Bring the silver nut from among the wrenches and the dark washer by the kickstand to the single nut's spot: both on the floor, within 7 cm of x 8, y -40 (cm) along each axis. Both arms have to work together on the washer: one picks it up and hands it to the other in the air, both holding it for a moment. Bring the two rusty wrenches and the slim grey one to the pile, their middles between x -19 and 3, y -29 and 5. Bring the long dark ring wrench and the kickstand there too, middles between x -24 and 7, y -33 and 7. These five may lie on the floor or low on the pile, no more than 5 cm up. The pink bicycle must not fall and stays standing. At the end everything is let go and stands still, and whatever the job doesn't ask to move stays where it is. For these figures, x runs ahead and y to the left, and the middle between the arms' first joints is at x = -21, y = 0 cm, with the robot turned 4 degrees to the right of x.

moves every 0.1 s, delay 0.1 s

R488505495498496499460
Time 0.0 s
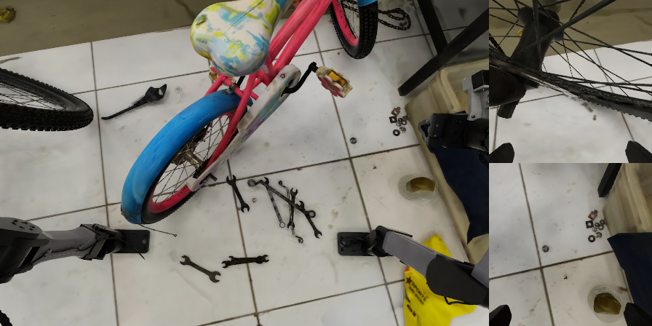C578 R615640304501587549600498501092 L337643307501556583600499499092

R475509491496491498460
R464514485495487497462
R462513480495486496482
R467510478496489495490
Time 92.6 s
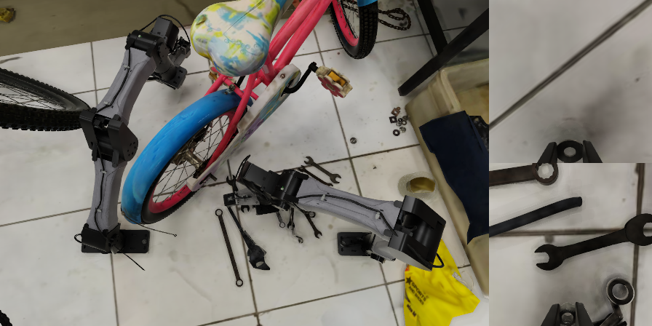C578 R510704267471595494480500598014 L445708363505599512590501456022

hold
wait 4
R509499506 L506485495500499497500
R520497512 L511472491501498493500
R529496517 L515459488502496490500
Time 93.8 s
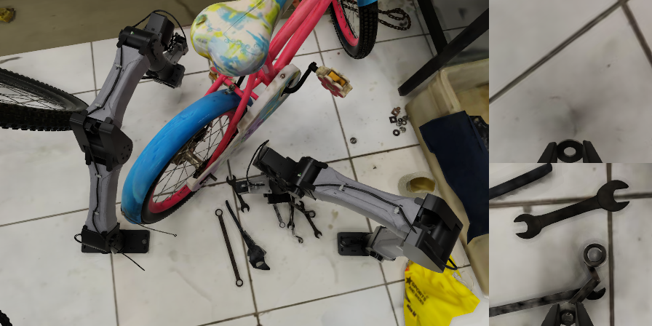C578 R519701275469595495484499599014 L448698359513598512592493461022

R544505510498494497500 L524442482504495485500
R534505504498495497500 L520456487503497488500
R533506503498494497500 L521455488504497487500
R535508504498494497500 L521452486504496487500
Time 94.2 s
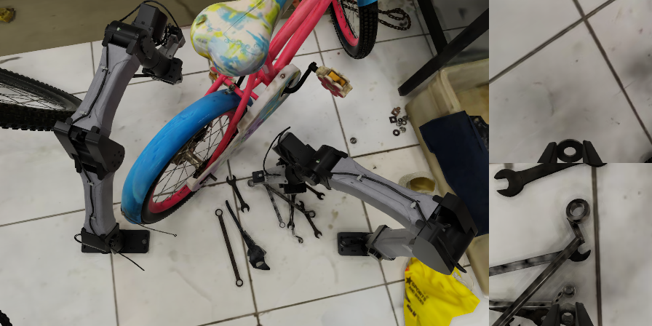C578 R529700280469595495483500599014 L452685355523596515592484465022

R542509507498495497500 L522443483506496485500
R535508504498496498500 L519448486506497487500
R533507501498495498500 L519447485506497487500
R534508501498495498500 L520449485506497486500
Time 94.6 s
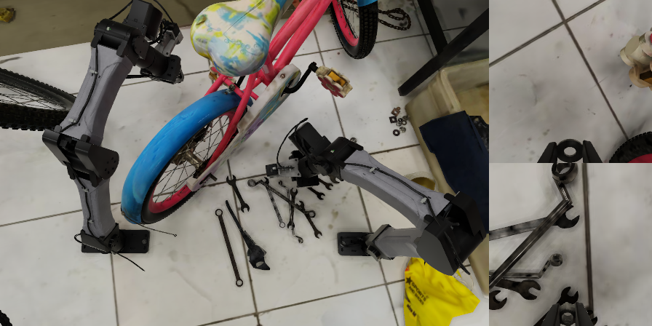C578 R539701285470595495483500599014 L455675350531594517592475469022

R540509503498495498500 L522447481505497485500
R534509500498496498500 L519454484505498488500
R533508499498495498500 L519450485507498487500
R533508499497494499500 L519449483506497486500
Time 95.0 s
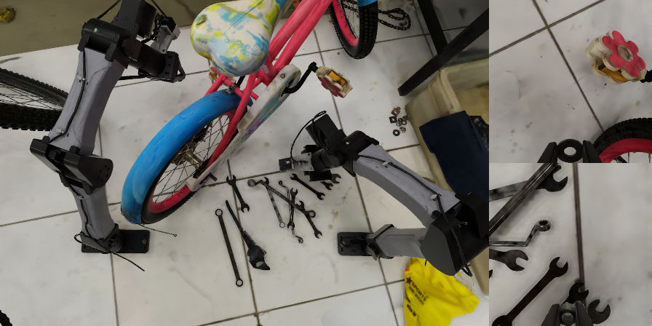C578 R548702289470595495484500599014 L459665346538590520591468473022

R539508502497495499500 L520445480506497484500
R532508498497496498500 L518451485507498486500
R531508497497495498500 L519449484508498486500
R532508497497494499500 L519449484508497485500
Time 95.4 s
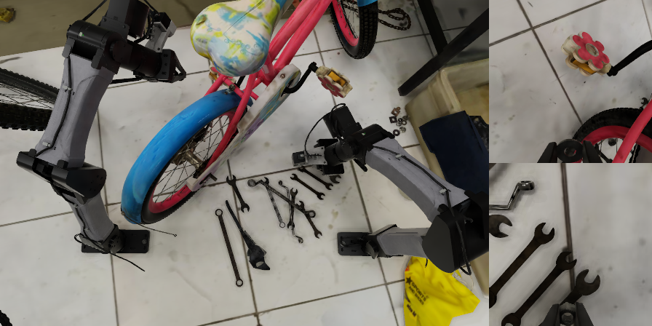C578 R557702294470595496484499599014 L462655340546586523588460476022

R538508501496495499500 L521444483508497484500
R531508497496496498500 L519450488509498486500
R528509496495495499500 L519447488510498485500
R529509499495494499500 L520444486510498484500
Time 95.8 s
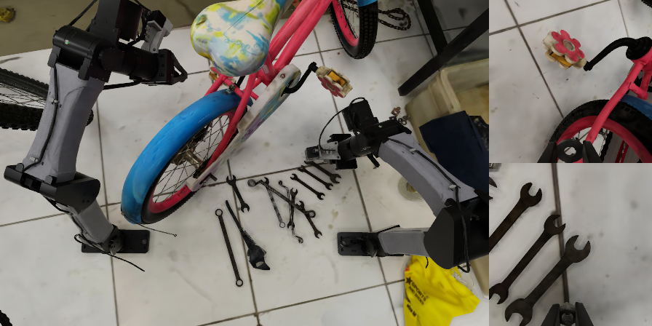C578 R566702298470595497485498599014 L465647335552582525586452480022

R535509503495495499500 L521438482511498482500
R527509501495496499500 L518446486511499484500
R525508502496495499500 L518446484510499484500
R526508502496495500500 L518446483510498484500
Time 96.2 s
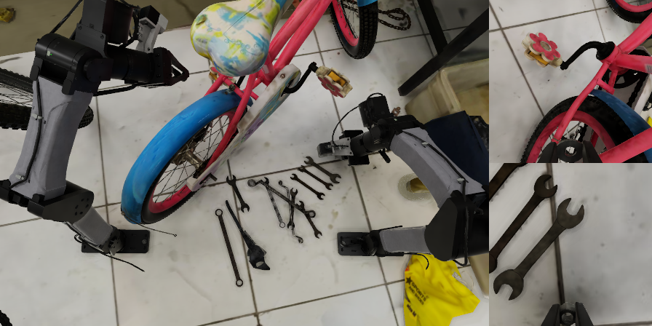C578 R576703301470595497484498599014 L468635329559574530580443482022

R532508506495495500500 L521443480510498483500
R525508502495496500500 L518450484510499485500
R521510499495495500500 L517447483510499484500
R519512496495495500500 L518447481510499483500
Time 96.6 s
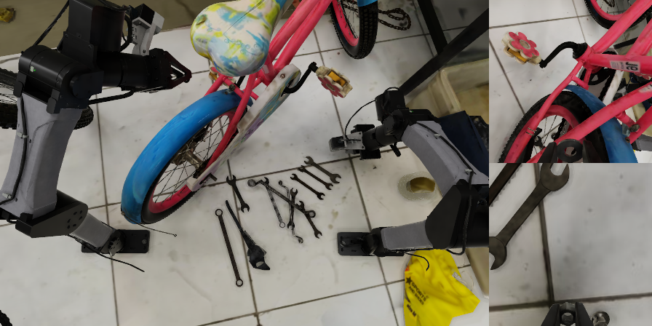C578 R584703305470595499485497599014 L472627324565569533576437483022

R522514498495495500500 L521444477509499482500
R518512497495496500500 L518450481510500484500
R511515495495496501500 L518447479510499483500
R506519493495496501500 L519448477510499482500
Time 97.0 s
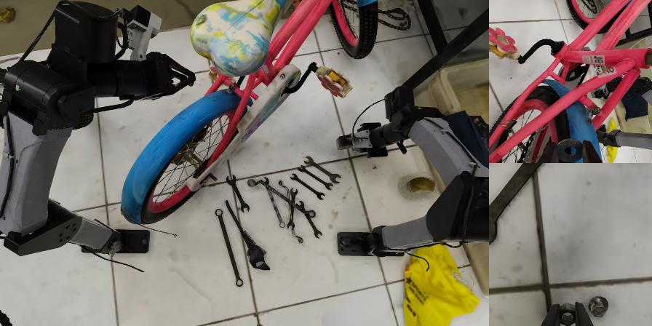C578 R590705307470595498484497599014 L476619317570562535570430484022

R506524493495497501500 L522445472510499481500
R505522493496497501500 L517451480510499484500
R503521492496498500500 L517451481510498483500
R501522489495498500500 L519455479509497482500
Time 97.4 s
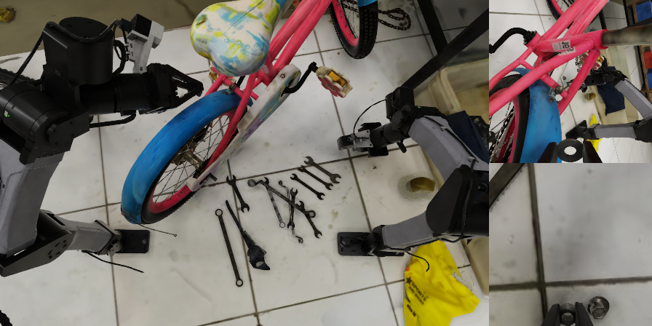C578 R592708309470595498482496598014 L482610308578552535560422484022

R500525487494498500500 L524455473509497481500
R500524486494498501500 L517456480510497483500
R501520486494498501500 L517454482510496481500
R501516486495498500500 L520458482509495480500
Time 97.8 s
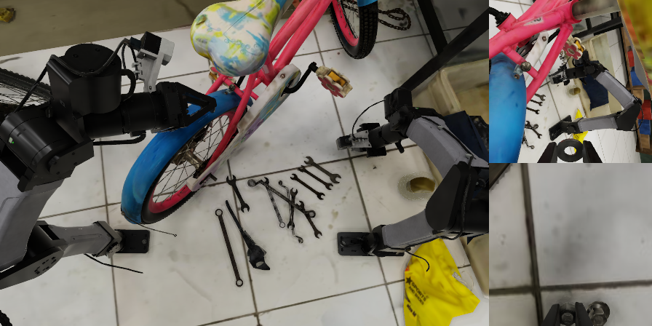C578 R592710309470595498482496598014 L488608299582547533553417485022

R500515486495498500500 L527462474508496479500
R500515486494498500500 L520461481509496481500
R501514485494498501500 L519462484509495479500
R501512487495498500500 L520464484508494478500
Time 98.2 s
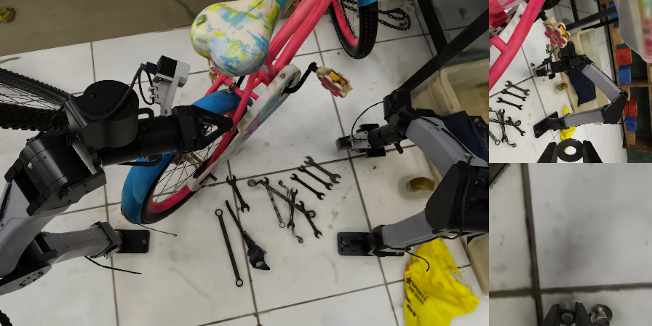C578 R592711308470595497482497598014 L496607290586540532546412486022

R501508491496499500500 L526469476507496476500
R500503497 L519464483507496478500
L517464486507495477500
L517464485507494475500
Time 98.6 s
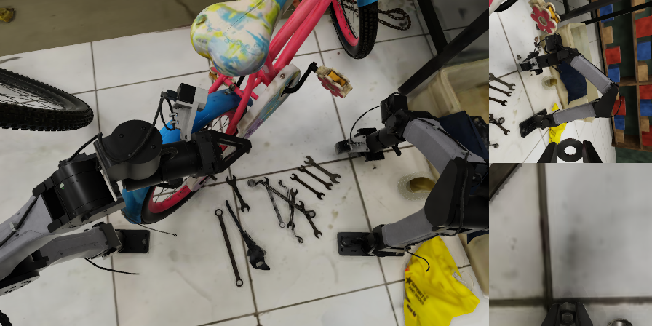C578 R592714305470595493480501598014 L504611281589534531539409488022

L522471475506496474500
L515466482506496476500
L513464485505495475500
L513463484504494473500
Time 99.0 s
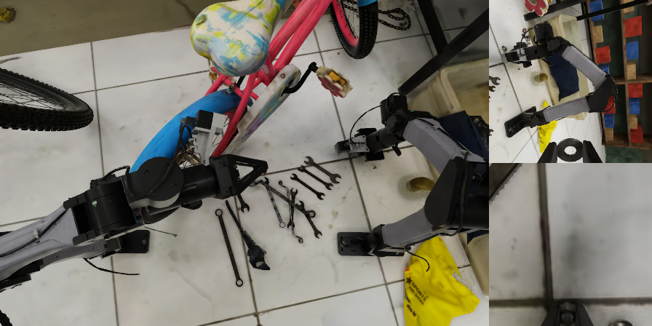C578 R592714305470595493480501598014 L512616273592526530530405489022

L517470476503495472500
L518474473502496471500
L516473475501495470500
L512470479501495470500
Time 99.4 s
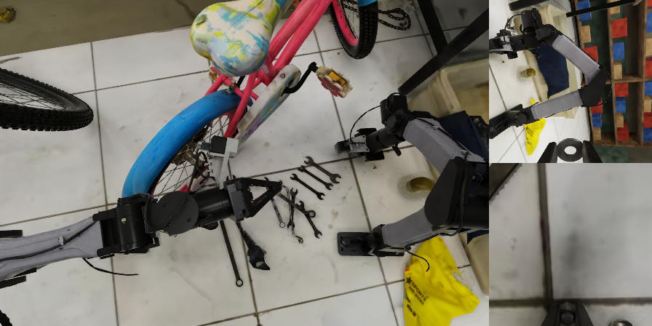C578 R592714305470595493480501598014 L519621263594517529521403490022

L512472479500495469500
L512478478499496469500
L511482482499496473500
L509483483498496475500
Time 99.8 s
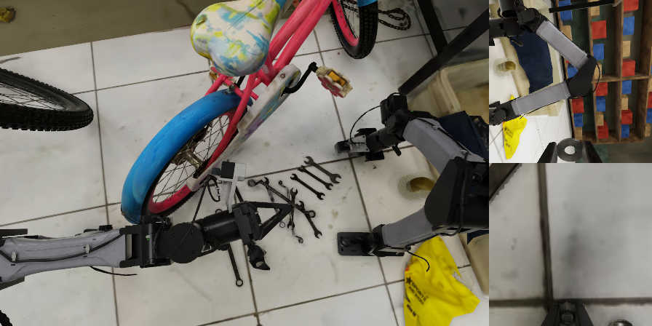C578 R592714305470595493480501598014 L524625254596503529506401491022

L505478487498496475500
L502477487498496476500
L501479490498497478500
L498477494498497481500
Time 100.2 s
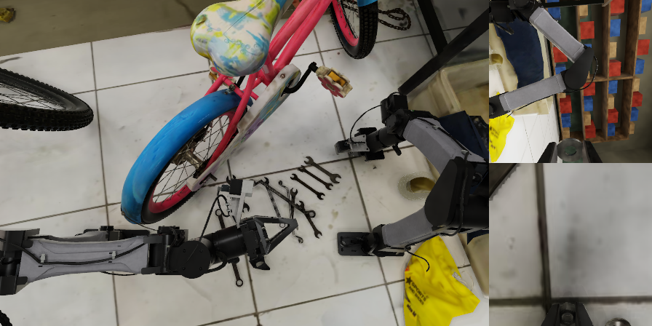C578 R592714306470595493480501598013 L528629247595492529494400493022

L497477496498497482500
L496478495498497484500
L497482494498498485500
L498486494498498487500
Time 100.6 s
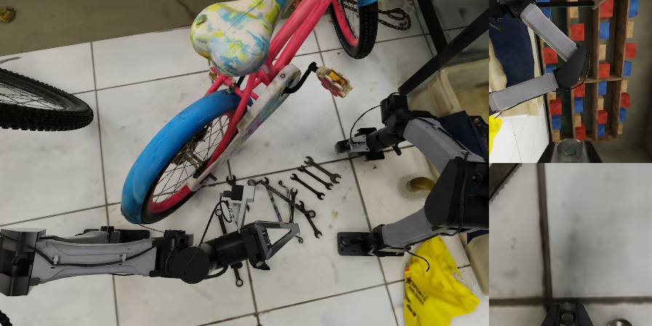C578 R592714305470595493480501598013 L529629245595486530487401495022

L498487495498498487500
L497487494498498487500
L497485495499499487500
L496483497499498488500
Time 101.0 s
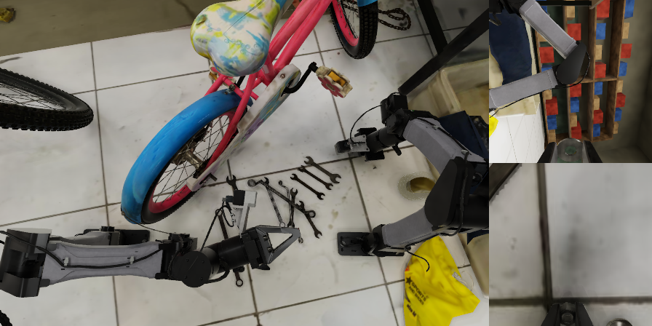C578 R592714305470595493480501598013 L530631243594484529484401496022

L495481499499498489500
L495481499499498490500
L495483499499499491500
L495484499499499491500
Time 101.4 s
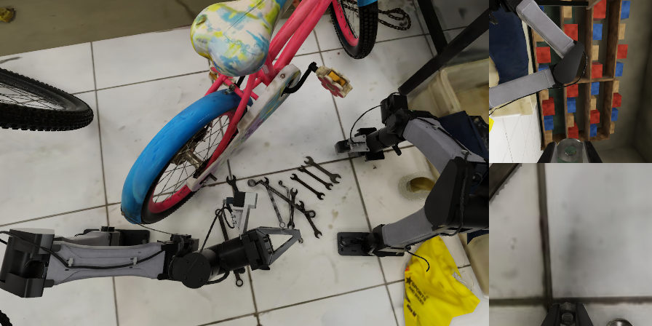C578 R592714305470595493480501598013 L530630243594482530482402496022

L496486500499499492500
L497489500499499494500
L498493500500499496500
L498495500
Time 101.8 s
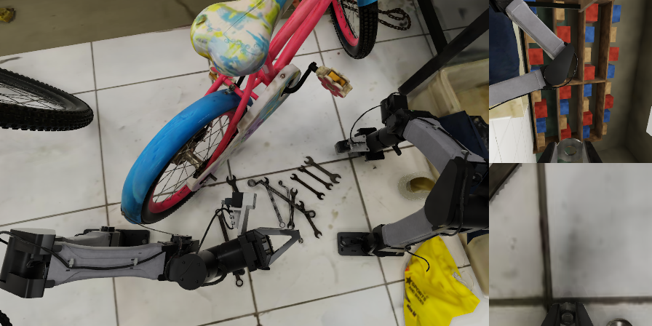C578 R592714305470595493480501598013 L529627243592476531476403497022

L499498500
hold
hold
L501502500
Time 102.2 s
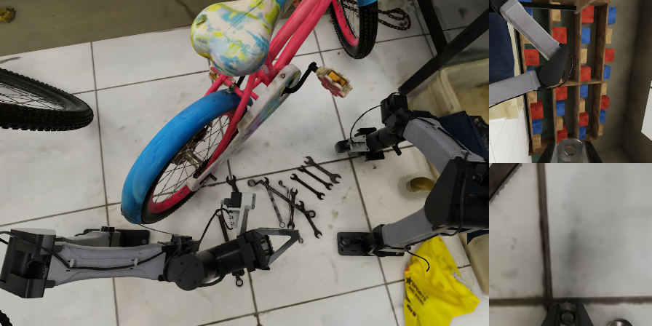C578 R592714305470595493480501598013 L528626243591474532474404497022

hold
R500500500500500500529
R500499500500500500529
R499485499500500501518
R498471498
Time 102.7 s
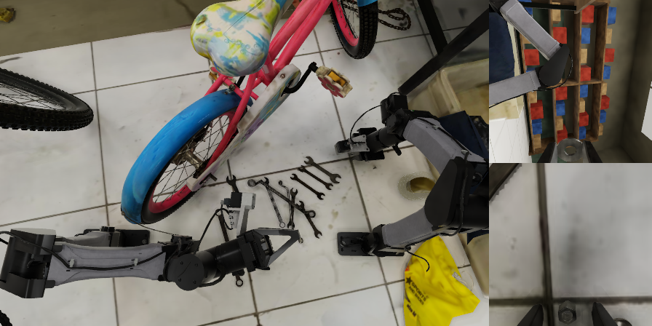C578 R592714305470595493480502598041 L528626243591474532474403497022

R487458490500500505500
R477449481500501508500
R464443469500502513500
R454442463499503517500
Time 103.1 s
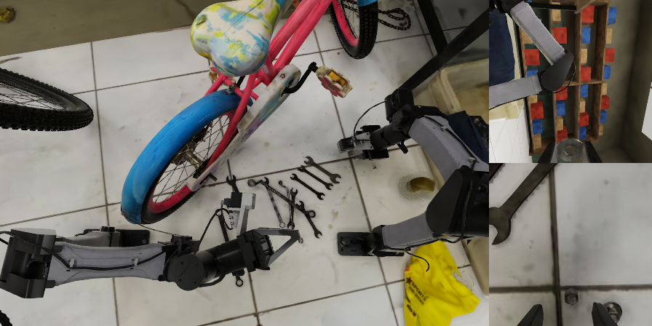C578 R588702303466594493480501598041 L528626243591474532474403496022

R449443459498504520500
R449445456496505521500
R450447453494504521500
R452448451493504522500
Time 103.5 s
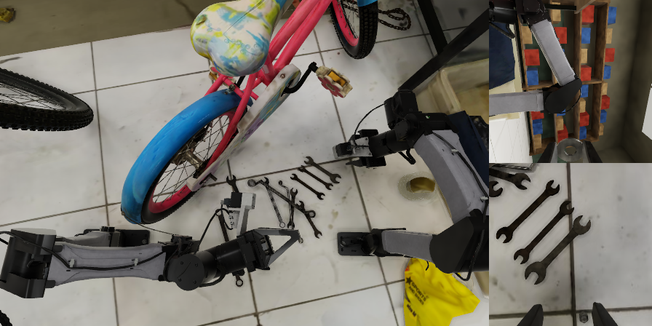C578 R575687295454588495481495598041 L528626243591474532474403496022

R454447450493504523500
R456445451493504523500
R459443451493504524500
R461442451492503524500
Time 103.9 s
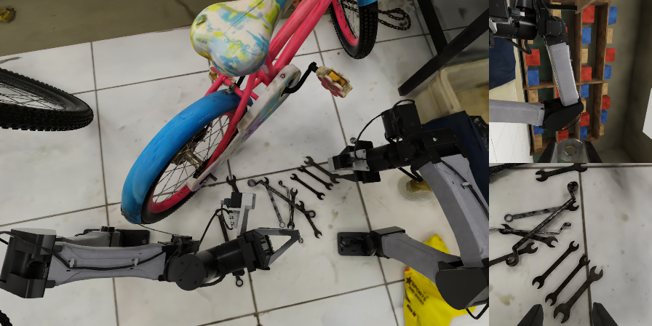C578 R560670281436577493483495598041 L528626243591475532475403496022

R464438453493502525500
R466435454493501525500
R471430456494501526500
R474428456493500527500
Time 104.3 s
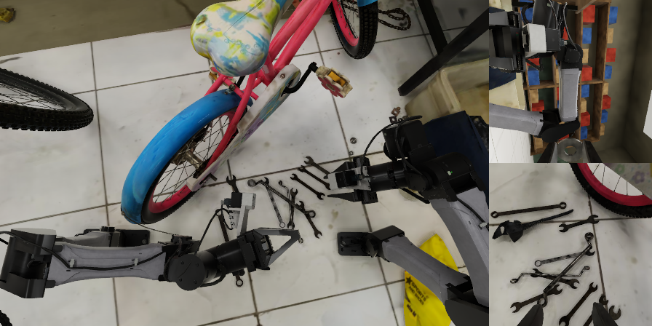C578 R550653267422562490485496599041 L529626243592475532475403496022

R479426456493499527500
R483425457494497527500
R486425461496496527500
R489427463497496527500
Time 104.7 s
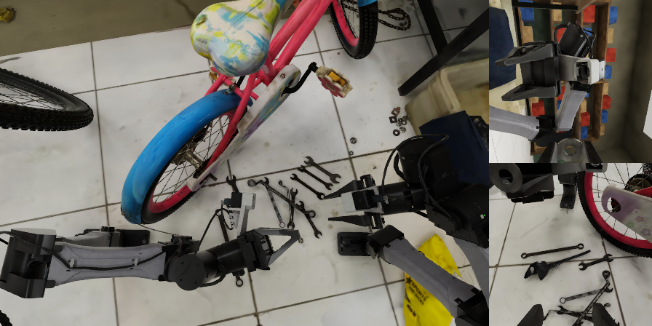C578 R546637255413547486485501599041 L529626243592475532475403496022

R485445472498496521500
R483461481500497516500
R483473491502498512500
R484483501503502510500
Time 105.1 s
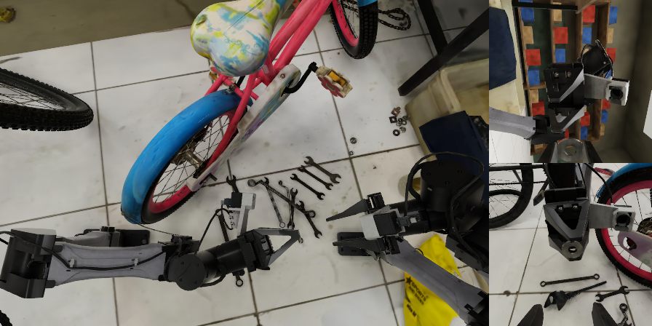C578 R542624245408532479479503598041 L529626243592475532475403496022

R485490505504504508500
R486494505505504507500
R487493505506504507500
R488492506507504507500
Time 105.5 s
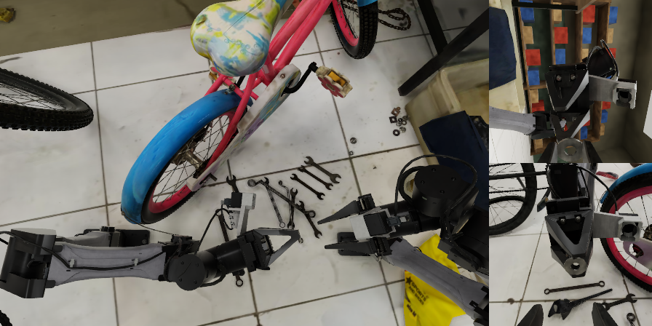C578 R538624244407531478478506597041 L529626243592475532475403496022

R488492505507503507500
R490491505507503507500
R492492506506503507500
R494491506506503507500
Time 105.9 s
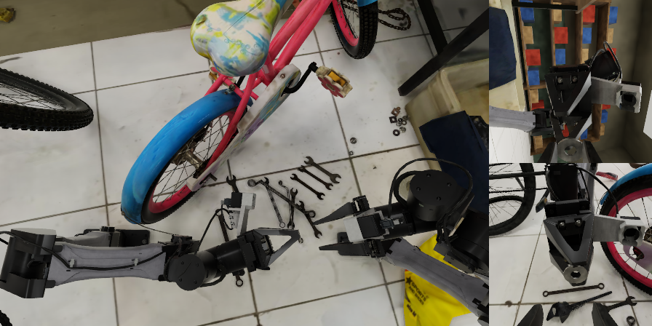C578 R536624243407531478479505598041 L529626243592475532475403496022

R495492506506503507500
R496491505506502507500
R497491504506502507500
R496492504506502507500
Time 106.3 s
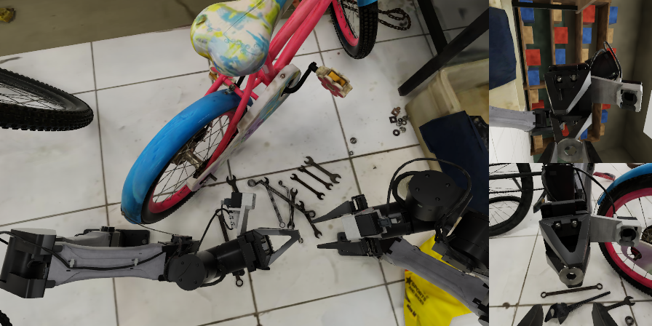C578 R535625244407530480480504598041 L529626243592475532475403496022

R497490503506501506500
R498490502505500506500
R499491502503500504500
R499494501502500503500
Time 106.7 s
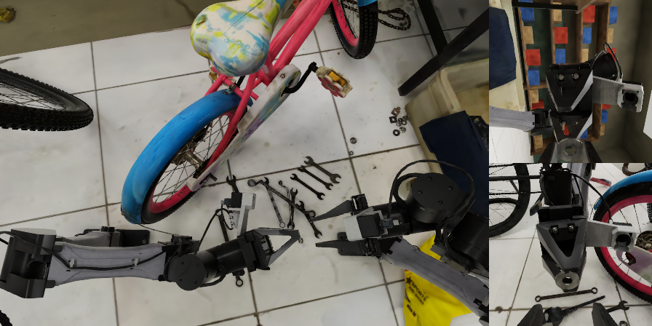C578 R534623245406528482481500598041 L529626243592475532475403496022

R500497500
hold
hold
hold
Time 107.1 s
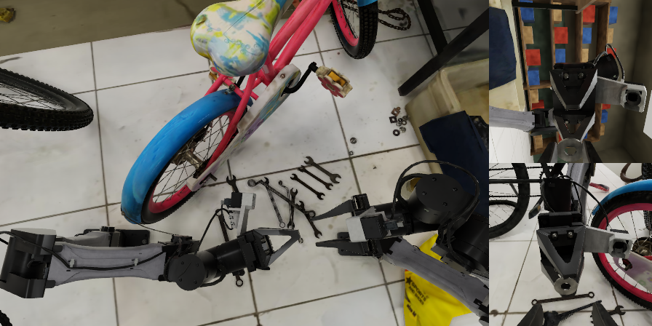C578 R534622245405526482481497598041 L529626243592475532475403496022

hold
R501502499
R501502499
R500502499
R500502499
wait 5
R495502497
R490503496
R489502497
R488500502
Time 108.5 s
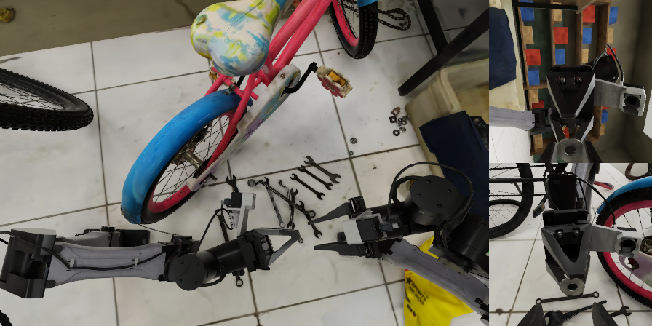C578 R533623243406526479478500598041 L529626243592475532475403496022

R488499506502504501500
R488500506502504501500
R489500507502504501500
R488501507502504500500
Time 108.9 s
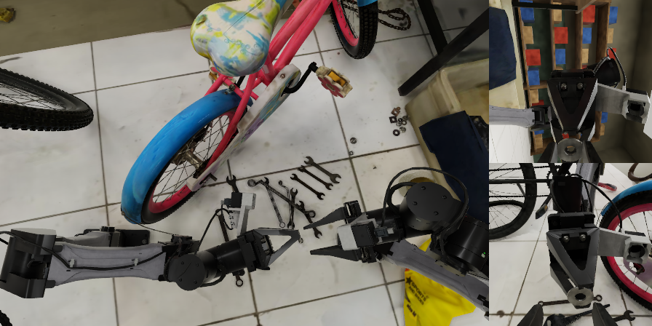C578 R531623241406526478477499597041 L529626243592475532475403496022

R487501507502504500500
R488501507502504500500
R490501508502504500500
R492500509502504501500
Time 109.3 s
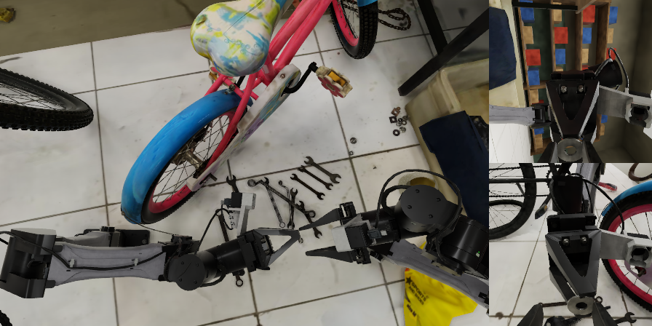C578 R529624241406526479478499597041 L529626243592475532475403496022

R493499508502504501500
R494499507502504501500
R494499507501504500500
R495499506501503500500
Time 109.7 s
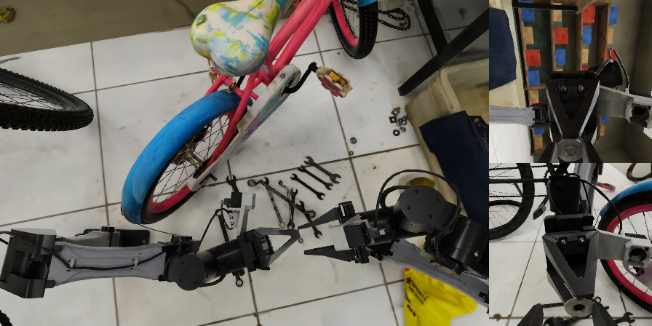C578 R529624242405526480479499598041 L528626243591475532475403496022

R496499505
R499499503
R501498500
R501497499
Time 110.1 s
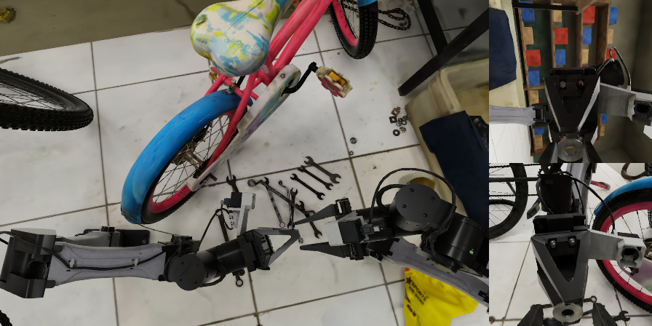C578 R528624244405527483481498598041 L528626243591475532475403496022

R501498499
R501498499
R501498499
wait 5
R500499499500500501495
R500499499500500501495
R500499500500500500490
R500500500500500500490
